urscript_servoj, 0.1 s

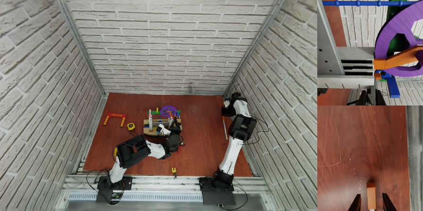R joints -22 141 125 -62 -1 -13, 491 -501 40, 19 -7 -98, -16 -99 4, 30. L joints -64 116 56 60 -56 -90, 337 -63 178, 99 -13 0, 1 1 100, 13. Camera -107 56 915, 62 -1 -79, 1 -100 2
servoj([-0.3823, 2.4535, 2.1839, -1.0849, -0.0124, -0.2297]) # right
rq_move(173) # right
servoj([-1.1106, 2.0234, 0.9842, 1.0505, -0.9824, -1.5674]) # left
rq_move(220) # left

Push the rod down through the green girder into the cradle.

servoj([-0.3827, 2.4791, 2.1726, -1.0523, -0.0138, -0.2285]) # right
rq_move(255) # left
